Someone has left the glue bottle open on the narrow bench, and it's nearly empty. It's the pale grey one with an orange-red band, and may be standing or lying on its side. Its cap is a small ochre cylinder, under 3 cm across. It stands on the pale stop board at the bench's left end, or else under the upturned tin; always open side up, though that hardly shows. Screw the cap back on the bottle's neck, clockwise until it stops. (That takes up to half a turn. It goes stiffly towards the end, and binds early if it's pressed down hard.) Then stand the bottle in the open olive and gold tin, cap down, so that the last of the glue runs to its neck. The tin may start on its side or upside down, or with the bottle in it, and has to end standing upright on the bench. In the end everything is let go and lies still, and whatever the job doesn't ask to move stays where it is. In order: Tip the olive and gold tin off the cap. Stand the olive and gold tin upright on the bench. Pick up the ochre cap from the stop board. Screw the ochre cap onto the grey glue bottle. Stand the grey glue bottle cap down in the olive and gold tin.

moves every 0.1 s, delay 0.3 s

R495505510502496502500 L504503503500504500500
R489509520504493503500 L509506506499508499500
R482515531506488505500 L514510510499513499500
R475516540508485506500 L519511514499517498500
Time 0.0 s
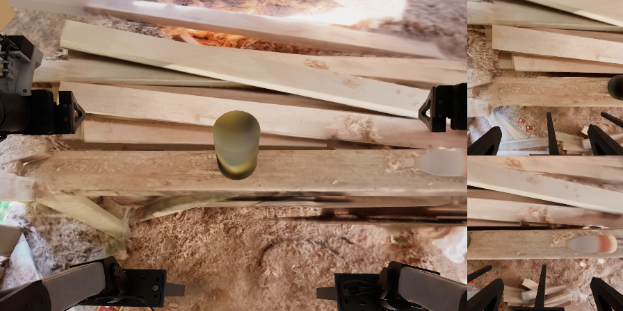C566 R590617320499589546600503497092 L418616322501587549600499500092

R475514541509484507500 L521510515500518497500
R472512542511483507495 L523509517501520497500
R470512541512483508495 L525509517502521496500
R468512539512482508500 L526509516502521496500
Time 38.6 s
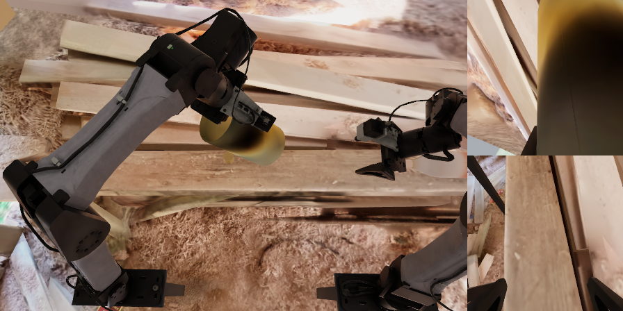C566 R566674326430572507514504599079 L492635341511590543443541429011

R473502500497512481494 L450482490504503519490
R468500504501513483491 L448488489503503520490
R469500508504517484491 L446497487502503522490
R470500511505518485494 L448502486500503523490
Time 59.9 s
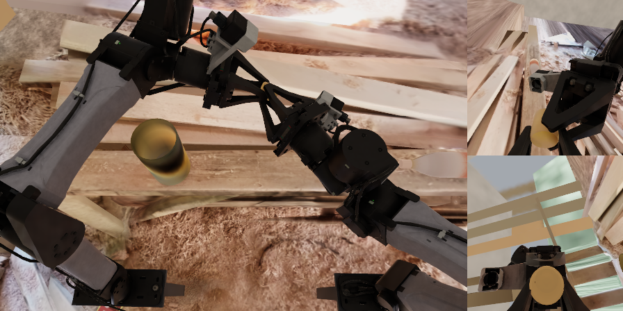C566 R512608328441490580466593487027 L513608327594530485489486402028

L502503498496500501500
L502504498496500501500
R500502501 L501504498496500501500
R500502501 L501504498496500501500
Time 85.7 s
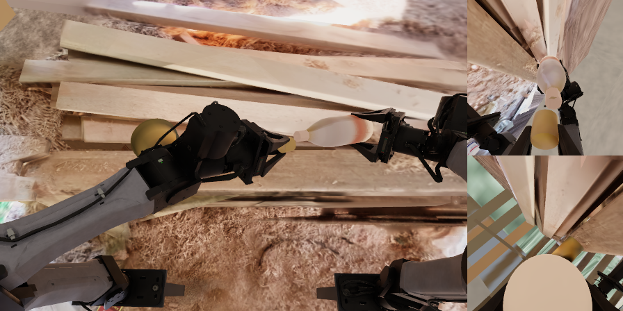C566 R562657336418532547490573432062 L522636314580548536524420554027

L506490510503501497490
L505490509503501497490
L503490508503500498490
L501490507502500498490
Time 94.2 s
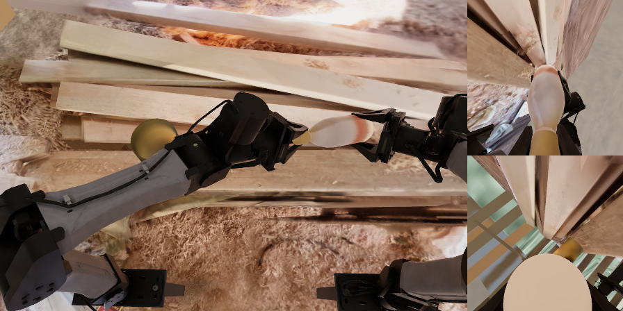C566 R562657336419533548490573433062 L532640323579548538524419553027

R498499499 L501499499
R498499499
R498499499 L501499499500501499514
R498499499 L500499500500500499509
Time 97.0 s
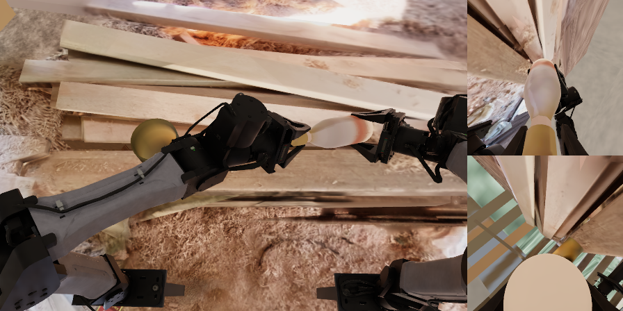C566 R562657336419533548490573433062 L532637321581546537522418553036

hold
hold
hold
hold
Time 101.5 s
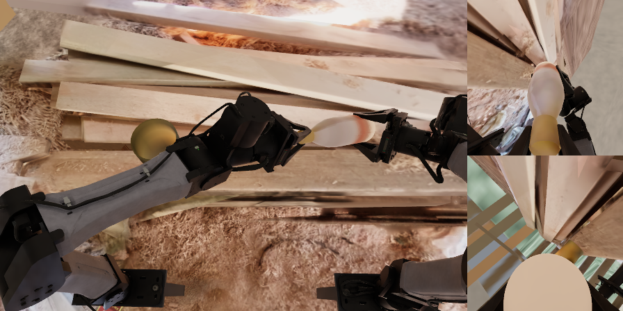C566 R564658337420535550490573433062 L533639322580547538536413533027

R496497498 L499500498542524519500
R496497498 L499500498543524520500
R496497498 L499501498544524521500
R496497498 L498502498544524522500
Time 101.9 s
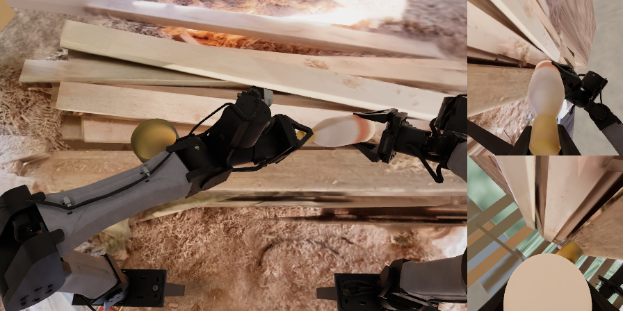C566 R564658337420534550489573432062 L533638322580546538550414499027

R496498498 L498503498546525523500
R497499498 L498503498547526523500
R497499498 L498503498548526524500
R497499498 L498503498537520519500
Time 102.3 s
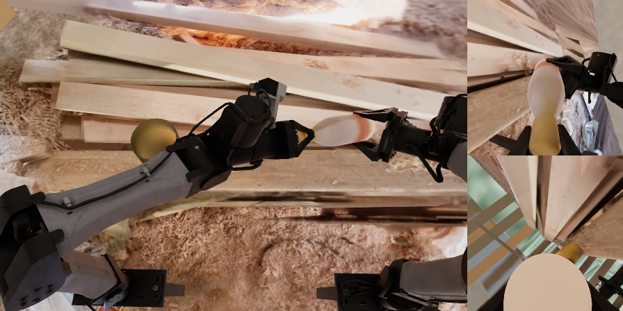C566 R564657337420534550489574433062 L534638322581545538558428462028

R497499498 L497504499525514513500
R498499498 L497504499516509509500
R498499498 L497504499512507507500
R498499498 L497504499510505506500
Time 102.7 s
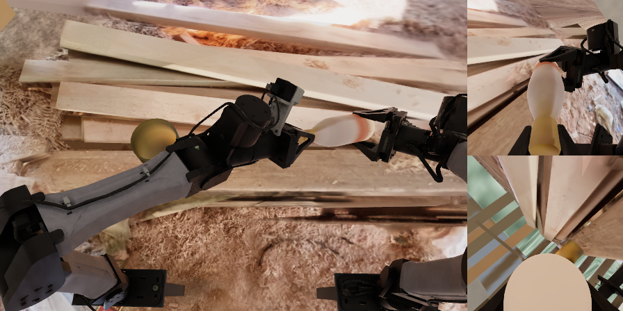C566 R563657337420533550490574434062 L534638321581545538556457429028

R498499498 L497504500508504506500
R498499498 L497504500507504505500
R498500498 L497504499507503505500
R498500498 L497504499506503505500
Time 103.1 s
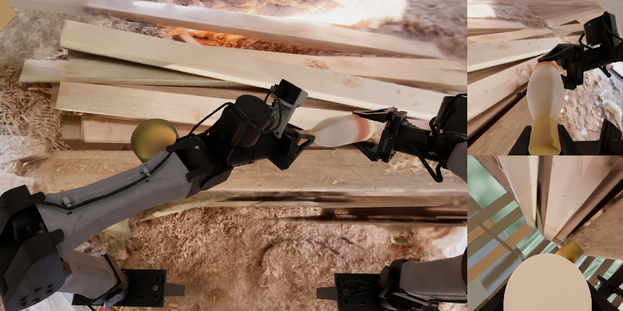C566 R563657337420533550490574434062 L534638321581545537555462426028

R498499498 L497504500506503505500
R498499498 L497504500506503505500
R498499498 L497504499506503505500
R498499498 L497504500506503505500
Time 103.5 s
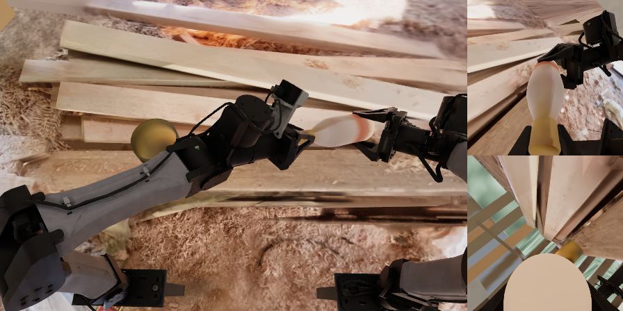C566 R563657337420533550490574434062 L534638321581545537555463425028

R498499498 L497504500515508509490
R498499498 L497504500525513513490
R498500498 L497504499534518517490
R498501497497499502490 L497504500542522521490
R498503495494500502490 L497503500537519518490
R498504495493501503490 L497502500529515514490
R498505494492501503490 L498501501521511510490
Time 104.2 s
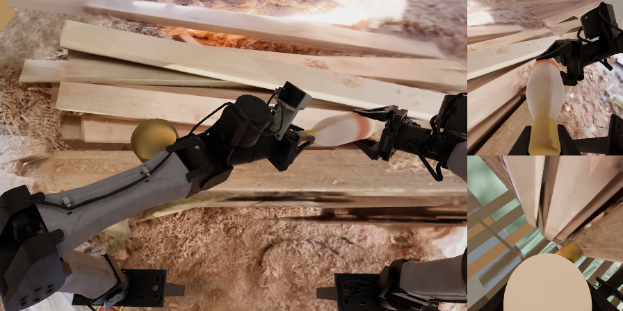C566 R563656338420532550492578438062 L534638321581546537551477417028

R498504495492501503490 L498501501516508508490
R498504495492501503490 L498501501514506507490
R498504495493501503490 L498501501512506506490
R498504495493501503490 L498501501512505506490
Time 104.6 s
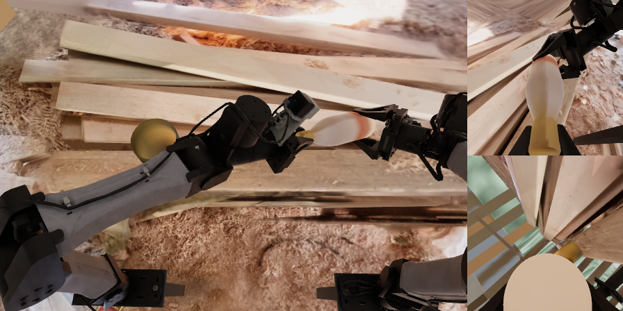C566 R563656338420532550492578438062 L534638321581546537545493411027

R498504495493501503490 L498501501511505506490
R498504495493501503490 L498501501511505506490
R498504495493501503490 L498501501511505506490
R498504495493501503490 L498501501511505505490
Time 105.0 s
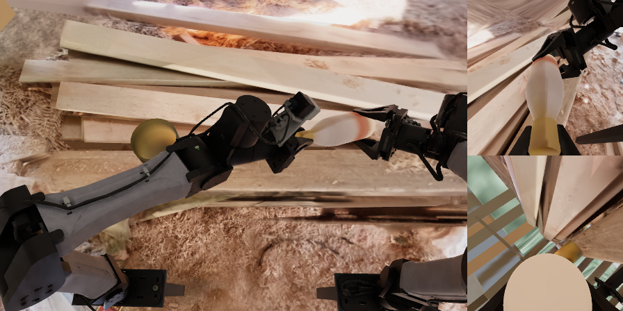C566 R563656338420532550492578438062 L534638321581546537544494410027

R498504495493501503490 L498501501511505505490
R498504495493501503490 L498501501511505505490
R498504495493501503490 L498501501511505505490
R498504495493501503490 L498501501511505505490
R498504495493501503490 L498501501511505505490
R498504495493501503490 L498501501511505505490
R498504495493501503490 L498501501511505505490
R498504495493501503490 L498501501511505505514
R498504495493501503490 L498501501510505505500
R499503497494501502490 L498501501509504504500
R512504506500505497490 L496497502505501502490
R515503509504505495490 L495496503502499501492
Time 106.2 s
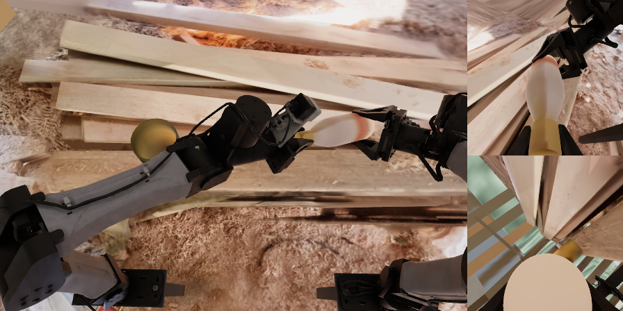C566 R559656335416531545490572432062 L534639320581547536540501408040

R513503509505504494490 L495497503500498500493
R513503508504504494490 L495498502500498500494
R513503508504504495490 L496498501500498500495
R512504508503504495490 L496498501499498500495
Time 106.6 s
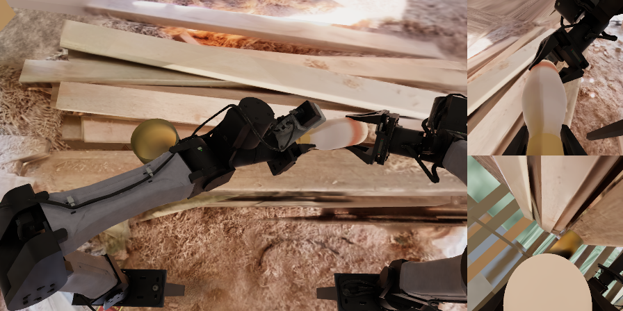C566 R559656334415531543489570430062 L535639320581546535537506407035

R512504508503504495490 L495498501499498500514
R511504508503504495490 L495498501499498500508
R507504507503503495490 L488494497499498500507
R497502503502499497490 L482490493
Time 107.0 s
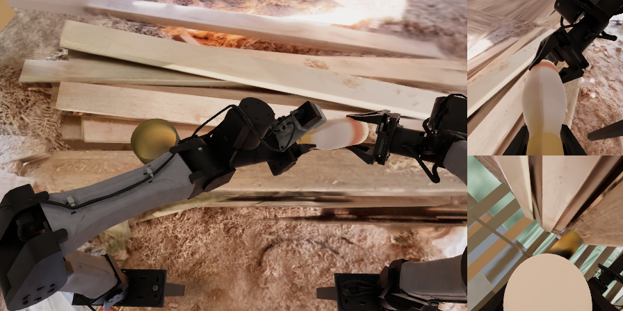C566 R559656334416530544489571430062 L535639320581546536537506407037

R494501501 L470485492
R495501500 L462485493498499500500
R495500499 L466491494
R495499501500498499490 L467497498496500502500
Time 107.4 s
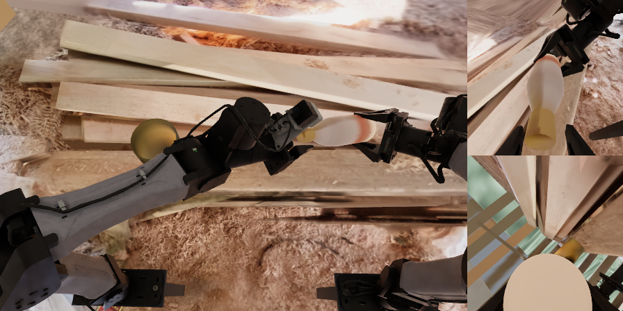C566 R564657336419533549488573432062 L530636320580545539540508409045

R496498503 L466503502496501503500
R496497504500499498490 L462505506495501504500
R495493509501499495490 L461504507495501503500
R492489513501498493490 L463502506496501502500
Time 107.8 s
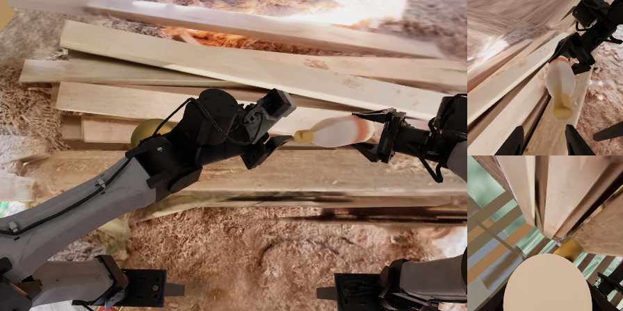C566 R562657336419533548490573432062 L520630322578544544545509411045

R490486516501498492490 L464502506496501502500
R493490512499499494490 L475504501496503502500
R490492511497499492490 L474505500495503501500
R487491512497499490490 L472503500495503501500
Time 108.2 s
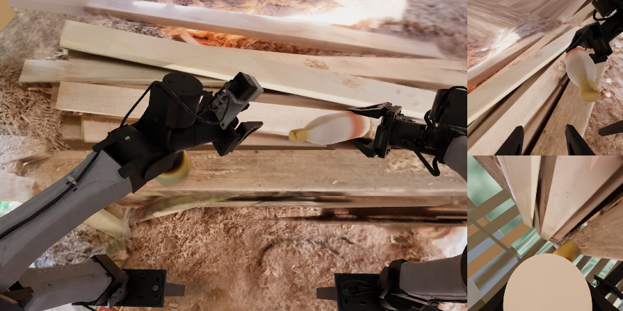C566 R559654340420536547497577436062 L504628330573547550552509415045

R482486516498498487490 L465498503496501500500
R487489512498499489490 L474497499497502499500
R487489511498499489490 L475495496497503499500
R486490509497500487490 L473494495497503498500
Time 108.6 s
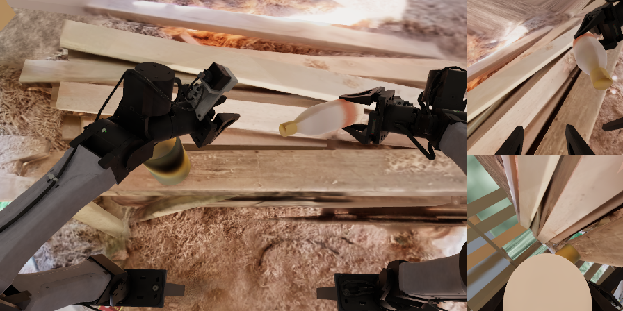C566 R554649345422542546507579439062 L492629335569550552556509418045

R481485511499499486490 L465492497497501498500
R486487508499499488490 L475491495498502498500
R487487507500500488490 L477490492498503497500
R486488505499500486490 L475489491498502497500
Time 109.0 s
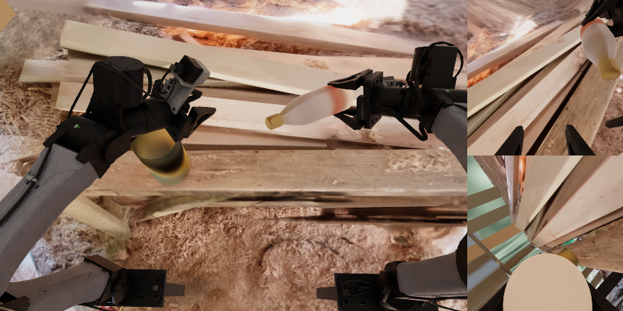C566 R548643350426550545519580442062 L480629337565552555561508421045

R481482506501499485490 L466486492499500496500
R485484504501499487490 L476485491499502496500
R488484502502500487490 L478484488500502496500
R488485500502501486490 L477484486500502495500
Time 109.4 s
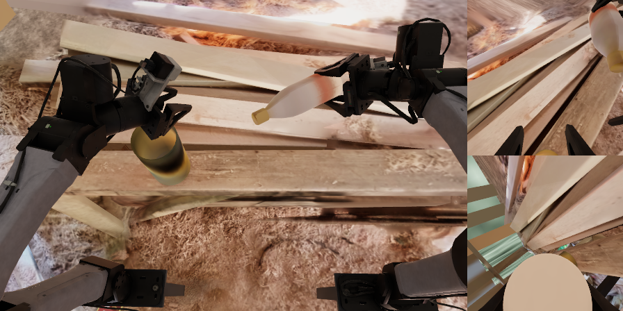C566 R540636353430556544530579447062 L467628338561553559566507425045

R482480499503500485490 L469484485500500495500
R486482499503500487490 L478485486500502495500
R488481498504501487490 L480485483500502495500
R489481496504502486490 L479484480500502494500
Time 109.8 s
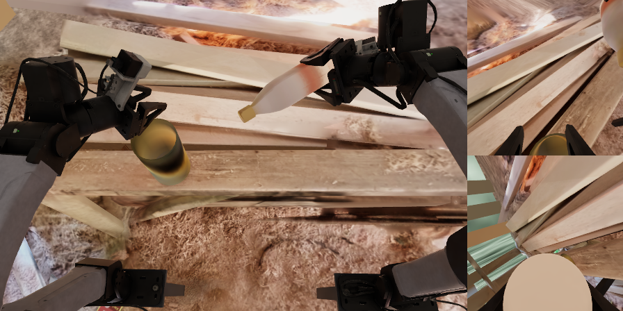C566 R535630354434560546539579452062 L457626337558552562570507429045

R485476494505501485490 L472481478501499493500
R488479495505501487490 L482482481502501494500
R491482495506502487490 L486482478502501493500
R492486496506502486490 L485482475502501493500
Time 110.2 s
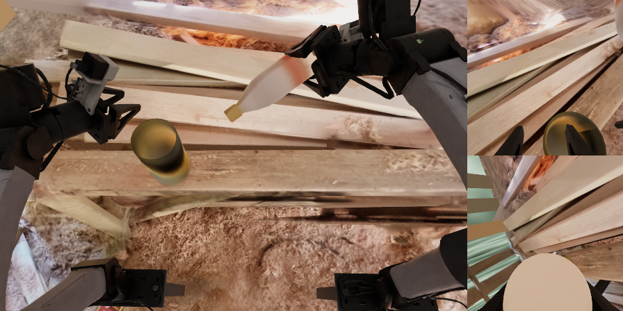C566 R525621353440564548550577460062 L443623334553551568576506436045

R487483496507502485490 L477480472503498492500
R491485497507502487490 L486481476503500493500
R490488499508502487490 L490480474504500492500
R489492502510503486490 L491480471505499491500
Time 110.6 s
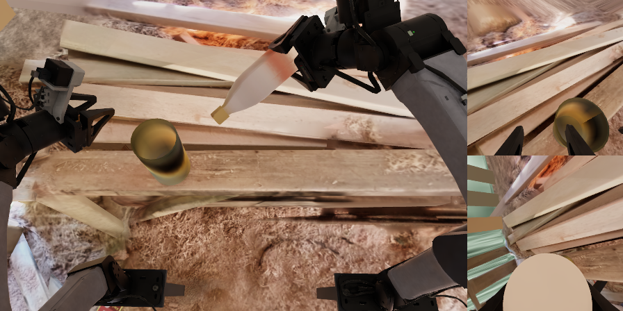C566 R518614351444566551559574468062 L432619329548548574582506443045

R484492505511502485490 L485478468506496491500
R475493506514502485490 L490477469507497491500
R473492508517502484490 L496478472507499491500
R480493509516504486490 L503482478505502492500
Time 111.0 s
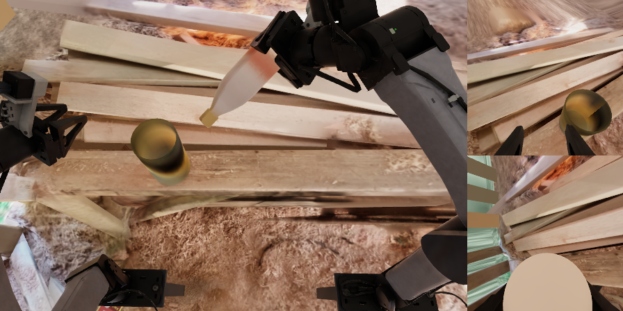C566 R512610349449566555566571476062 L423616323542545579587506451045

R477489510518504488490 L510486486504505492500
R475483512521505489490 L515489492503507493500
R475479512521505491490 L515492495502507493500
R470476508522504492490 L513492496502506493500
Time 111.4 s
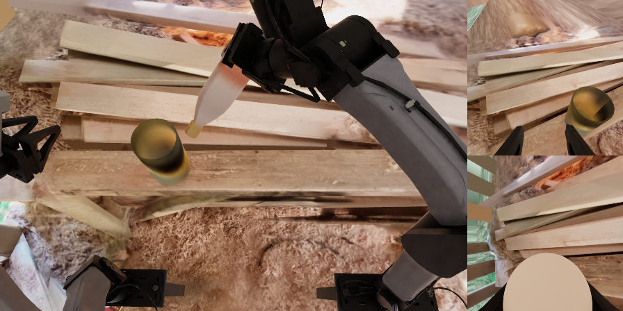C566 R499612347456567559578562487062 L417611315534539585591507460045

R471476505523505493490 L512491497502505494500
R471475504523506493490 L511491497503505494500
R471474500523506494490 L509492498502504494500
R475474501521507495490 L507495499502503495500
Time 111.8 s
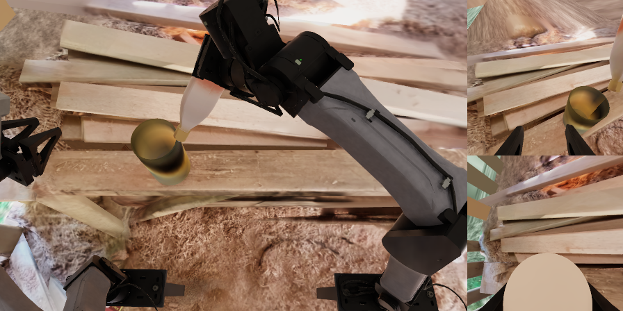C566 R487611345461562568584554499062 L418611315537539584590506458045

R481475501519508497490 L504497500501502497500
R486475503517508498490
R494477506515508500490
R496478506513508500490
